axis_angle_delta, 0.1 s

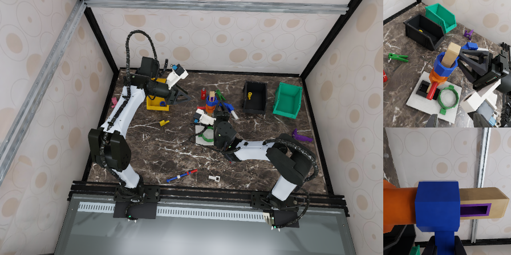R 365 -46 220, 100 1 2, -2 -3 100, 16. L 351 99 288, 15 -86 -49, -87 -35 34, 37. Camera -156 48 978, 46 3 -89, 5 -100 0

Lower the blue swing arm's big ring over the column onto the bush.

right position: -0.1 0.1 -1.4; rotation: -0.83 0.55 0.02 1.7; gripper: 0.0
left position: 0.0 0.0 0.0; rotation: -0.61 0.59 -0.52 0.1; gripper: 3.7
